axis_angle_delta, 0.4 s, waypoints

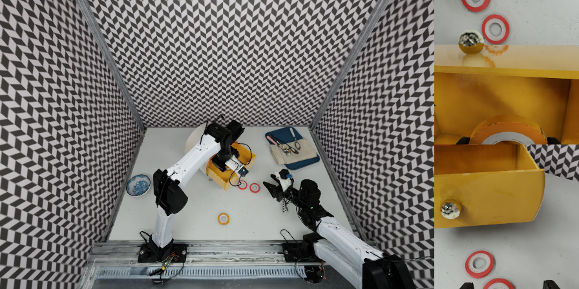R 270 -167 138, 72 63 -29, 65 -76 -1, 51. L 313 25 201, 10 -17 -98, -67 72 -19, 52. Camera -115 65 882, 63 1 -78, 0 -100 -1

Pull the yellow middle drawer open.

right position: -0.6 -0.1 -1.2; rotation: -0.27 0.96 0.00 2.1; gripper: 5.2
left position: 0.2 0.0 -1.1; rotation: 0.88 0.48 0.00 1.9; gripper: 4.1
